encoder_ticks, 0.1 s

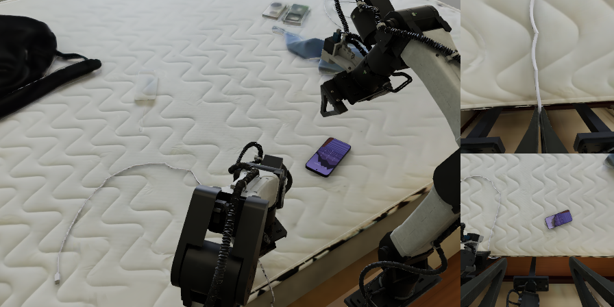R joints -13 78 98 -85 -6 -11, 273 -267 303, 44 2 -90, 1 -100 -2, 94. L joints -51 97 64 -53 -3 -48, 202 -6 58, 8 -2 -100, -4 -100 2, 3. Camera -226 331 851, 62 -40 -68, -54 -84 0
1905,2932,3159,1083,1976,1920,94,1472,3152,2772,1450,2017,1503,3

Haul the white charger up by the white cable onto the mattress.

1913,2918,3140,1096,1976,1928,72,1435,3000,2830,1379,1891,1571,0
